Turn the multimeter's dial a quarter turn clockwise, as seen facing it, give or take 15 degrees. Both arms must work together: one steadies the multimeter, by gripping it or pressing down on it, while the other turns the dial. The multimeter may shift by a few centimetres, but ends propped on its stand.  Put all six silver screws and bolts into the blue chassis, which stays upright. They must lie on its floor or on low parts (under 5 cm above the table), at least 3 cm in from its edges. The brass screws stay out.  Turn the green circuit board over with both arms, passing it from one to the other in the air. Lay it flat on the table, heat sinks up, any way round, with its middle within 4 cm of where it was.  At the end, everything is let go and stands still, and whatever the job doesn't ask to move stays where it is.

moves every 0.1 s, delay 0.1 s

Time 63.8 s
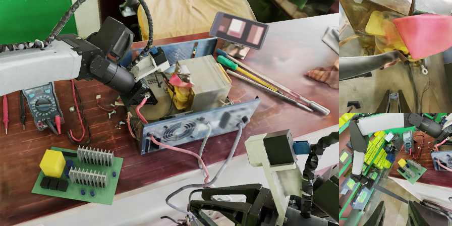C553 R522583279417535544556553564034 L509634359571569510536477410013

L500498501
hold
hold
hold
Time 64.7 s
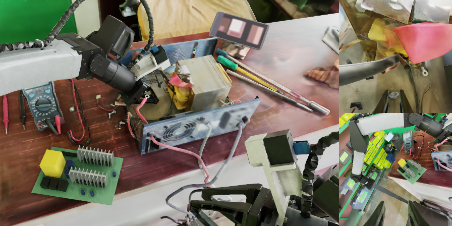C553 R522583279417535544556553564034 L510633360572569512536478409020

L499503498
L499504498
L499503498
L499503499
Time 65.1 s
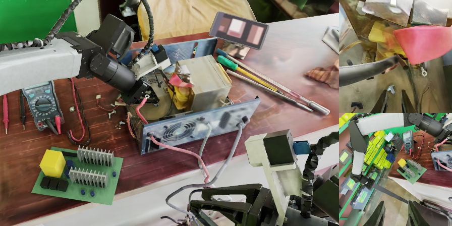C553 R522583279417535544556553564034 L510632360572569511536477410021

L491495499
L482488500500500499500
L471478495500497500500
L461464494502494500500
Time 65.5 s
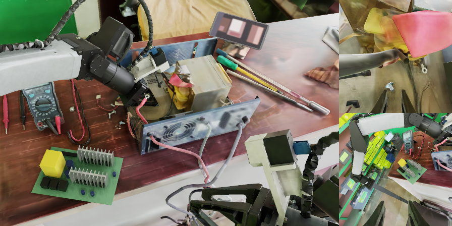C553 R522583279417535544556553564035 L508636358570570508536475410021

L466453494506487499500
L475454494510481499500
L480470493511471501500
L480483493511462503500
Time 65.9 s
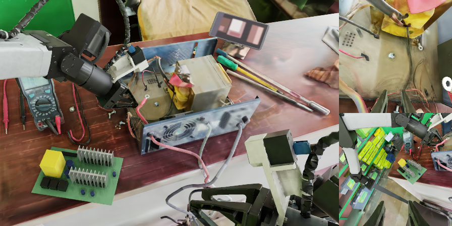C553 R522583279417535544556553564035 L495630353567573515547475415021

L478490492511454505500
L475489494513447505500
L471485499515444504500
L467483501516442504500
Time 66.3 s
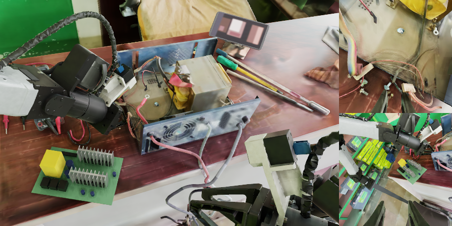C553 R522583279417535544556553564035 L489635343547579539576485437021

L468485508515448502500
L468489511514453502500
L472491518512466500500
L476496520509476500500
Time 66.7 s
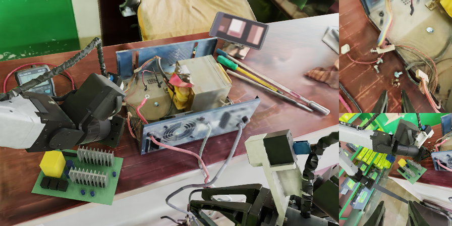C553 R522583279417535544556553564035 L485636341522577560596494473021

L482498517507485501500
L488498511505490501500
L491493510505493500500
L493489510506494499500
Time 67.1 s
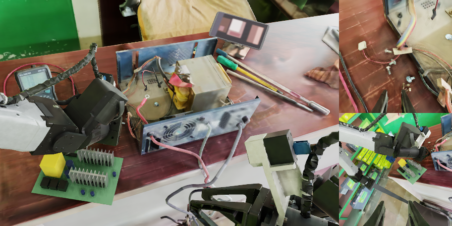C553 R522583279417535544556553564035 L482638343514576564599496483021

L493489510506494500500
L493489510505494500500
L493491508504495500500
L496492506503497499500
